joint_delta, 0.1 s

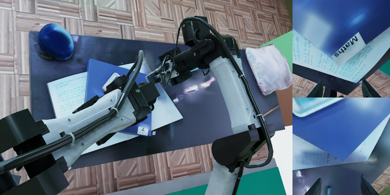R joints 26 140 135 -81 0 -110, 441 -98 81, 6 5 -100, 69 72 8, 55. L joints -46 96 70 -64 1 -10, 204 96 80, -1 -1 -100, -59 -81 1, 56. Camera 45 263 726, 38 -41 -83, 16 -85 50

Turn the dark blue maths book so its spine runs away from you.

R507512523491506486499 L500500500500500500499
